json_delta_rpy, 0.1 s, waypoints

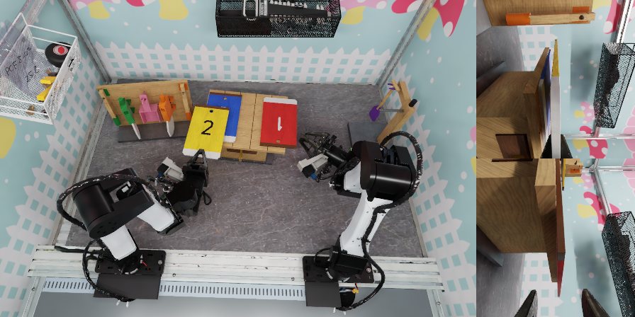R 384 -214 132, 57 82 0, 0 0 100, 38. L 303 110 151, 99 -10 -1, 1 -1 100, 4. Camera -139 -19 922, 48 2 -87, 4 -100 0

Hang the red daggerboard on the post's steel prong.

{"right": {"position": {"x": 1.0, "y": 1.7, "z": 0.1}, "rotation": {"roll": 0.1, "pitch": -0.1, "yaw": 0.4}}, "left": {"position": {"x": 0.2, "y": -0.7, "z": -0.5}, "rotation": {"roll": 0.0, "pitch": -0.3, "yaw": 0.6}, "grip": 0.00}}
